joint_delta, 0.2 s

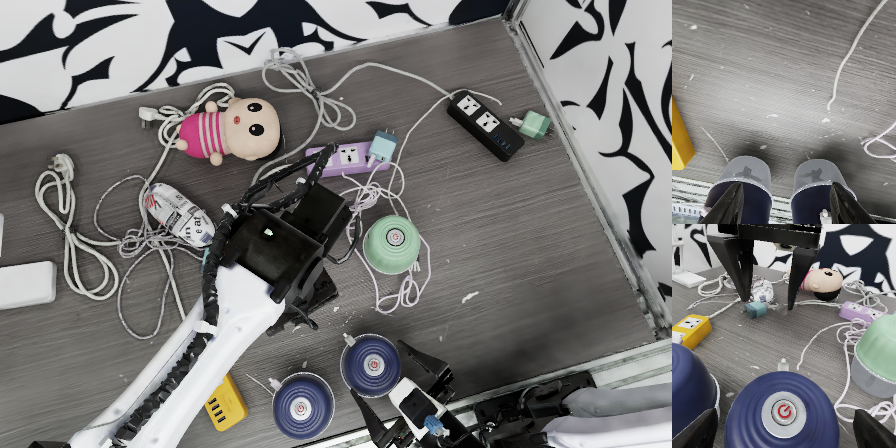R joints 98 65 11 19 66 28, 123 -70 116, 86 46 -24, 48 -87 6, 89. L joints -48 115 105 -82 2 -64, 245 23 134, -6 2 -100, 28 -96 -3, 58. Camera 147 -4 772, 30 -9 -95, -26 -96 1

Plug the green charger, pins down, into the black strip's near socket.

R533428553316516586501 L567506500495515684501
